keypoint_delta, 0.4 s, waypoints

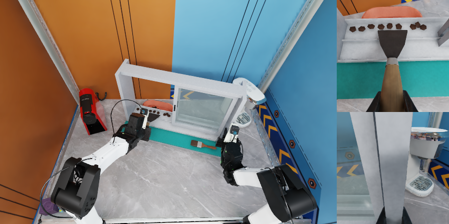R 319 740 474, 24 10 97, 97 0 -24, 17. L -97 778 500, 19 70 69, 96 1 -28, 27. Camera 901, 3 78 62, 100 -3 0

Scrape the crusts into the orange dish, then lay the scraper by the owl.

R498500500514496496481497505 L500509501470500508521501492
